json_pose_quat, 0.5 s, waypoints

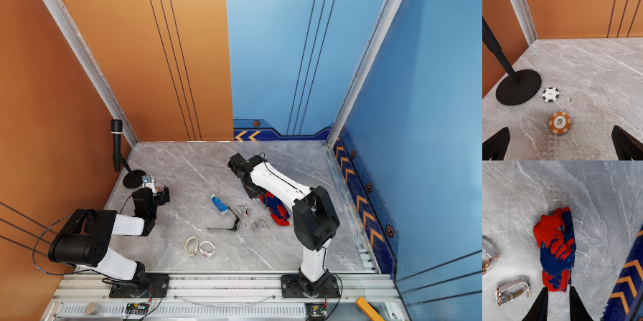R 327 -153 144, 32 -34 -89, 36 -82 44, 24. L 370 339 84, 88 28 -38, 25 -96 -12, 99. Camera -134 -72 876, 65 1 -76, 0 -100 -1
{"right": {"position": [0.327, -0.153, 0.144], "rotation": [0.205, 0.947, 0.214, 0.120], "gripper": 0.024}, "left": {"position": [0.370, 0.339, 0.084], "rotation": [0.122, -0.828, -0.072, -0.542], "gripper": 0.099}}

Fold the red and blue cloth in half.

{"right": {"position": [0.324, -0.145, 0.147], "rotation": [0.180, 0.949, 0.230, 0.119]}}
